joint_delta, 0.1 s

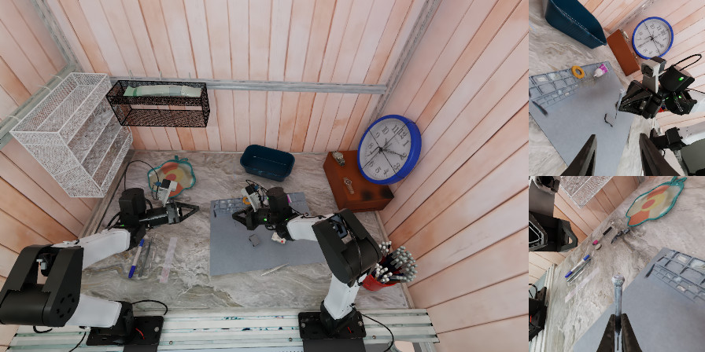R joints 28 103 45 28 -43 15, 329 -2 111, 25 90 -36, 72 -42 -55, 6. L joints -4 84 33 26 60 -33, 324 135 164, 38 -90 -22, -45 -39 81, 41. Camera -105 -59 853, 64 -5 -77, -3 -100 4

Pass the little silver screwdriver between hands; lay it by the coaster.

R481517433891338799494 L402648526886580309501
